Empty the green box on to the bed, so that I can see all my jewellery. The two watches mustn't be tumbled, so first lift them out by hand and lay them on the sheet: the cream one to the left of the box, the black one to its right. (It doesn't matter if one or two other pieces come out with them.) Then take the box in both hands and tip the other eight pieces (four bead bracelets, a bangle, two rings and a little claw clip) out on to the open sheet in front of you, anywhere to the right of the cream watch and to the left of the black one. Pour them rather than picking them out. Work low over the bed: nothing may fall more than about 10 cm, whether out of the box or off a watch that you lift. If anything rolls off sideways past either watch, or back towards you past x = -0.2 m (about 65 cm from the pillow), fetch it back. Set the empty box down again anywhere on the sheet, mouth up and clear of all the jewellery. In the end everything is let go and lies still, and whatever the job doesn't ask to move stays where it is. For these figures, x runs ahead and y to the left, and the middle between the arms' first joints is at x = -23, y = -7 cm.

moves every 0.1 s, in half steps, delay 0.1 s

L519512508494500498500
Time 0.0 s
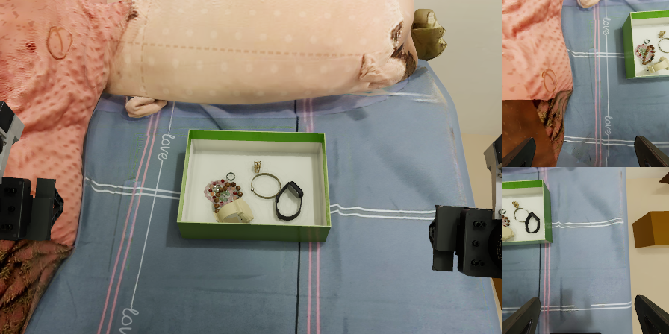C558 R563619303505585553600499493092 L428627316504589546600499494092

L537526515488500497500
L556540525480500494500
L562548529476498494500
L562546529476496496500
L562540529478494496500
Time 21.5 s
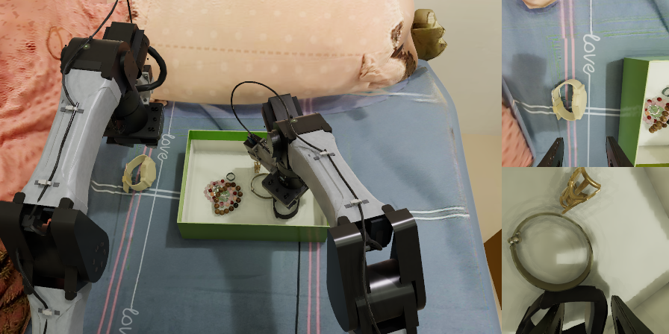C558 R518693355503598519568484571047 L451671367502599513600499496040

R514508495 L508484499502494496500
R514508495 L506482497502494496500
R514508495 L506480499502494494500
R514508495 L506482499504494494500
R514508495 L506482501504492494500
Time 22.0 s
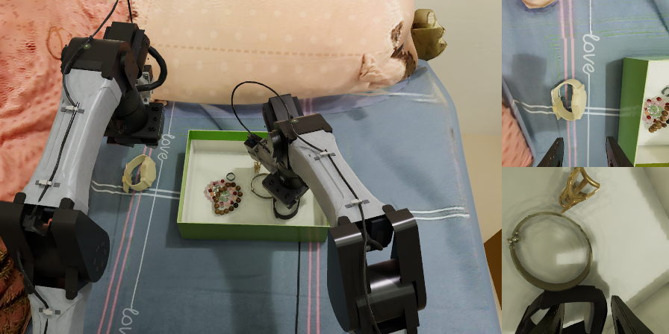C558 R518693355503598519568484571047 L451671367502599513600499496040

R512508495 L506484499502494496500
R512508495 L506480497502494496500
R510508495 L506480499504494496500
R510508495 L506484501504494494500
R510508495 L506484499504494496500
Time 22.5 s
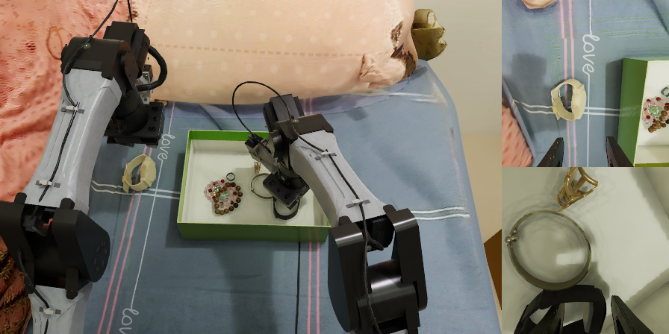C558 R518693355503598519569484571047 L451671368502599514600499496040

R510508495 L506484497502494496500
R510508495 L504482494502494496500
R510508495 L504480496502494496500
R510508495 L504480496502494496500
R510508495 L506480499504494496500
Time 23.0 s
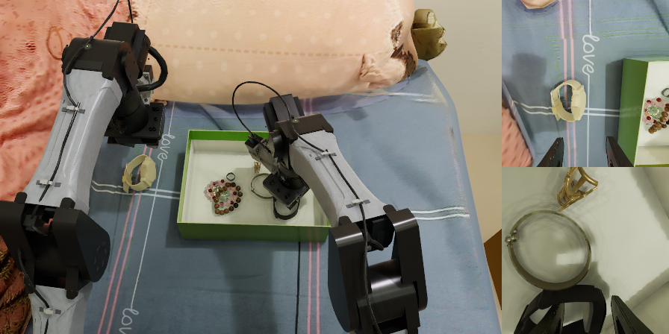C558 R518693355503598519569484571047 L451671367502599513600499496040

R510508495 L506482501504494494500
R510508495 L506484499504494496500
R510508495 L506484499504494496500
R510508495 L504484496502494496500
R510508495 L504480496502494496500
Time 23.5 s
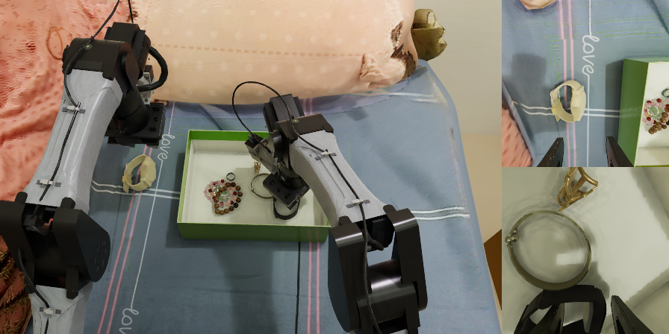C558 R518693355503598519569484571047 L451672368502599513600499496040

R510508495 L504478496504494496500
R510508495 L506478499504494494500
R510508495 L504480498504494494500
R510508495 L504480498504494496500
R510508495 L504480496504494496500
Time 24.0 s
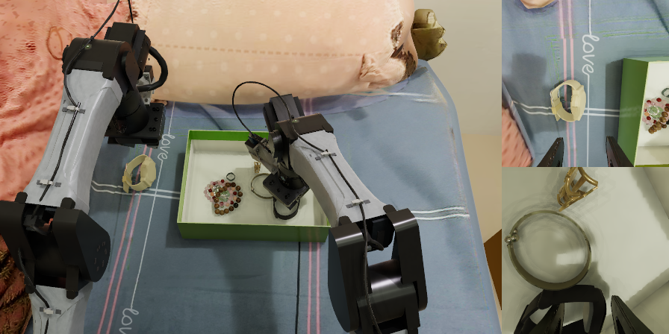C558 R518693355503598519569484571047 L451672368502599513600499496040

R517508493 L504480496504494496500
R521508492 L504478496504494496500
R521508492498500496495 L504474496504494496500
R517508491496500496495 L504474496504494494500
R513508493496500496492 L504474498504494494500
